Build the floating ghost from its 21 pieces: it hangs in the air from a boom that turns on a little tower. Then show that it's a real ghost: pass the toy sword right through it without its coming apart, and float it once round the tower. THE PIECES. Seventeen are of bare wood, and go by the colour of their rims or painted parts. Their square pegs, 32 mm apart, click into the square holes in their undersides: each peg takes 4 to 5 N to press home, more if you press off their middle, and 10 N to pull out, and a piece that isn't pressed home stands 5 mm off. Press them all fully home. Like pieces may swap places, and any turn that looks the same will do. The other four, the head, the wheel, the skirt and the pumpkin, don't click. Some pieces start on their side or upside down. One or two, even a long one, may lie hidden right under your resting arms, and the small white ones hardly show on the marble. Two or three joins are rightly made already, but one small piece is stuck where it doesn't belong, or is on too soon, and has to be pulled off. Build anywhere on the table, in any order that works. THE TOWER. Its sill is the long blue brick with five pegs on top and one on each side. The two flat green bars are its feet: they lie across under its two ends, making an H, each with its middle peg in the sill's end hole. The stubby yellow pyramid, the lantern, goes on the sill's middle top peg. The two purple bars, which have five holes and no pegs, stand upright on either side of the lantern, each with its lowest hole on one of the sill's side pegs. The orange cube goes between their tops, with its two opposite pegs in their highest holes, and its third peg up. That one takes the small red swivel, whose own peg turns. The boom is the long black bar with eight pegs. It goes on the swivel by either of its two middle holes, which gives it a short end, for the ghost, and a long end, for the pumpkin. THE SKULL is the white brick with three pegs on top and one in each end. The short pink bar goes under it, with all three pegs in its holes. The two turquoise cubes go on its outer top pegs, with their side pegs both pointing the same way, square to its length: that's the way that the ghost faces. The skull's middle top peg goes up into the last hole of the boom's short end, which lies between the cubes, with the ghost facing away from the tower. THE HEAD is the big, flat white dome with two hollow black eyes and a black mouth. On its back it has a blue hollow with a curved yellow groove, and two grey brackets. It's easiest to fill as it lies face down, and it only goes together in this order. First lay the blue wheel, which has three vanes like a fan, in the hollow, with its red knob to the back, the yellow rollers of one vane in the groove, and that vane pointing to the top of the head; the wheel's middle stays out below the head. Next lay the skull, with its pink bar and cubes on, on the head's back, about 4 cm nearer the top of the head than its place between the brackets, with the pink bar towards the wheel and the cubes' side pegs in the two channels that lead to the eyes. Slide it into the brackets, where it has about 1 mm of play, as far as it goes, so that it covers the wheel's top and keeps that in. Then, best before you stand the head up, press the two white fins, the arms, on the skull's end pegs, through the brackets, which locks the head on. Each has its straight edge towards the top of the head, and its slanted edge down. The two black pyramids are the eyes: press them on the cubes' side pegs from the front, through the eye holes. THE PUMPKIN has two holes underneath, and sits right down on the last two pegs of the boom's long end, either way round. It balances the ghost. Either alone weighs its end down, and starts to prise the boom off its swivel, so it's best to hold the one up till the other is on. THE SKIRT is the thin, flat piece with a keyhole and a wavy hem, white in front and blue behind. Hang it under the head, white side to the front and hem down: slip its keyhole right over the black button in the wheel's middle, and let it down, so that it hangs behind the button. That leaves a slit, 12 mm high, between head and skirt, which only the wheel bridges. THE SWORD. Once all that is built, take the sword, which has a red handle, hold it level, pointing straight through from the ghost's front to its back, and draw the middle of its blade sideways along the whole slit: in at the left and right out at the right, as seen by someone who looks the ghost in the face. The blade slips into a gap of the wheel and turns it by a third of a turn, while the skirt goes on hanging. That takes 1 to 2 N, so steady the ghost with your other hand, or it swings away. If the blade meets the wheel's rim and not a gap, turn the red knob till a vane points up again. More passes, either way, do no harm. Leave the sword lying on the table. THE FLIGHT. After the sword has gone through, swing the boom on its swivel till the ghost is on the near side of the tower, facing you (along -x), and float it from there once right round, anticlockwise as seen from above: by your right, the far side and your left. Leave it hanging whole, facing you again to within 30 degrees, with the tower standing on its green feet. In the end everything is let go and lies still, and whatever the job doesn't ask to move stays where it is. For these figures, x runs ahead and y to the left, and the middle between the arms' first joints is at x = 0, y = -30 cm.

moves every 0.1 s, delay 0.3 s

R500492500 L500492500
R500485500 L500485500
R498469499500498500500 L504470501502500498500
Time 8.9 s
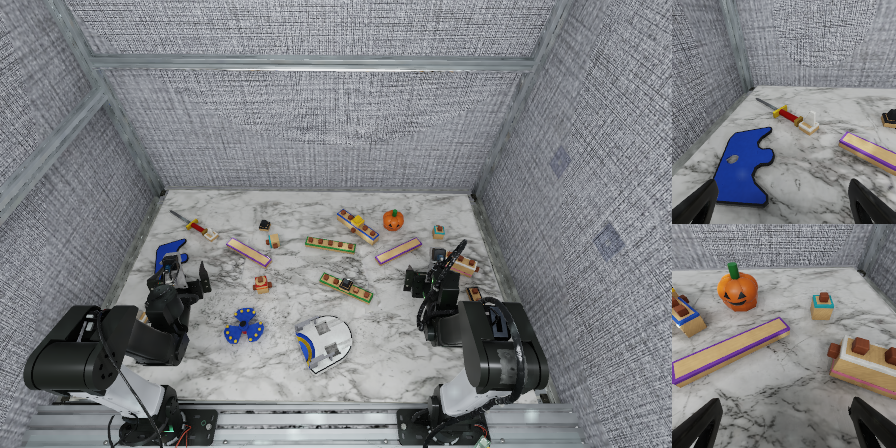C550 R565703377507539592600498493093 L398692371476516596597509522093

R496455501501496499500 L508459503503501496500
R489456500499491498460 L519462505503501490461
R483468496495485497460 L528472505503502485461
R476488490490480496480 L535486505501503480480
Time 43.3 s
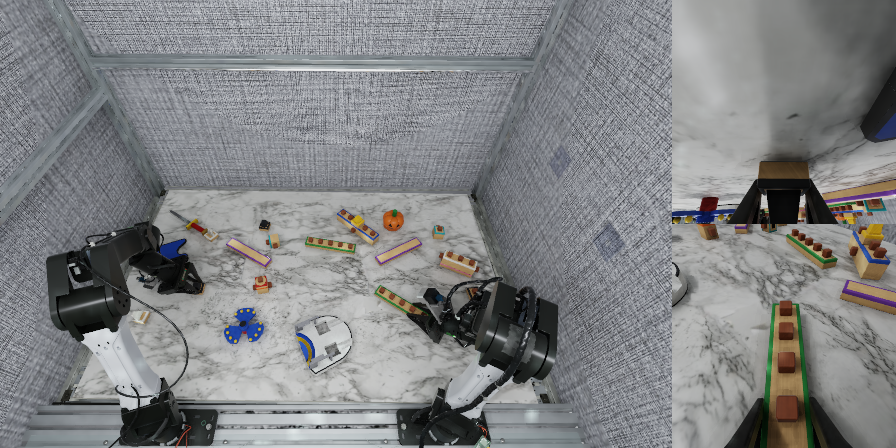C550 R552716351427542553557496582038 L402716366544590505500495600037

R499501498 L500499502
R499501498 L501499503
R499501498 L501499503
R499500498 L501499503
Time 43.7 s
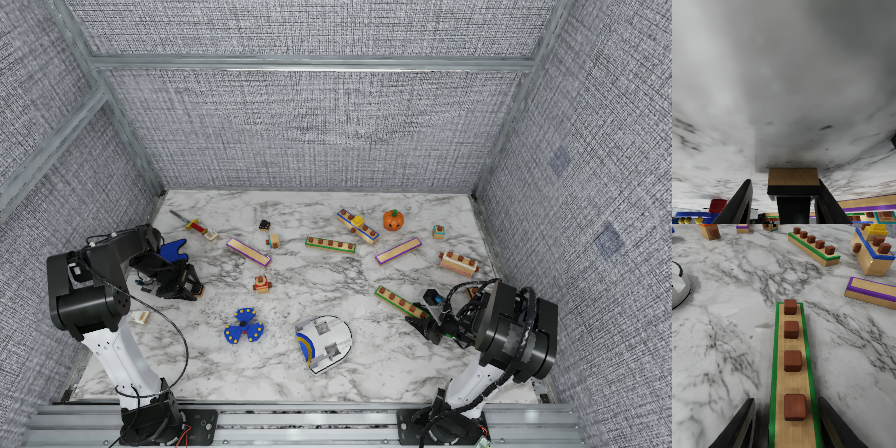C550 R552716350426542553557497582044 L401717363543590501500499600044

R499500498 L501499503
R504498496 L498493504
R509495493500500500500 L496487506502500498500
R517485493501499499500 L491476508504500498500
R522474494502498497500 L487466513507500498500
R512464503499495496509 L490469512507501498500
R498459509495493496509 L495474510507501498500
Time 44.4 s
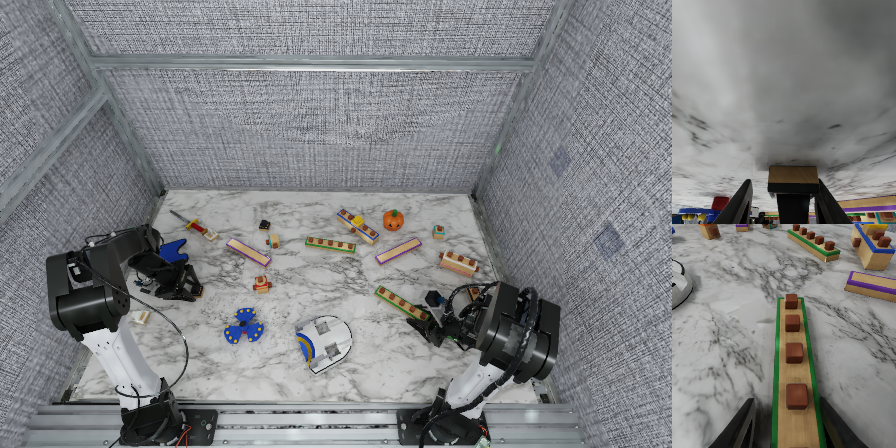C550 R554716348427543553558500581044 L400716363543590500499500600044

R489465510491493496505 L501479507506502498500
R485471514487495495500 L502482507506502498500
R485476518484497494500 L502482509507501498500
R485475524483498492500 L501483511507501498500
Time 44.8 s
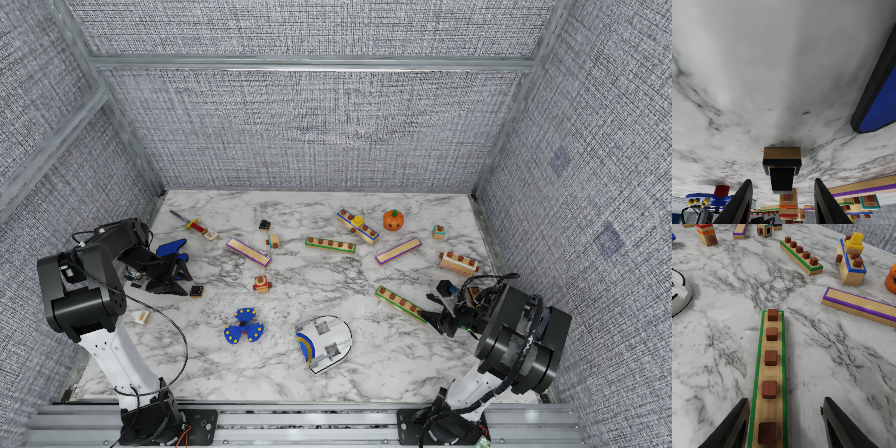C550 R559706352427545551555495583053 L396711364543590502498499600044

R491480520487500493500 L501483511507501498500
R492483522486502492500 L501483511508501499500
R490488523485503491500 L501484511507500499500
R488485531484503489500 L501485511507500499500
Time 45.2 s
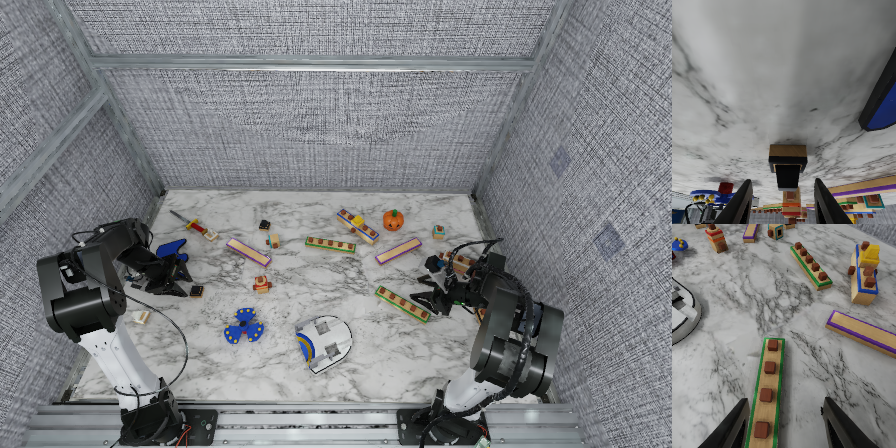C550 R553697360426554540548501587053 L397711363543590500499500600044

R491489525488502491500 L501485511507500499500
R493492526488504490500 L501485511507500499500
R492496527488505489500 L501485511507500499500
R489493535488505487500 L501485511507500499500
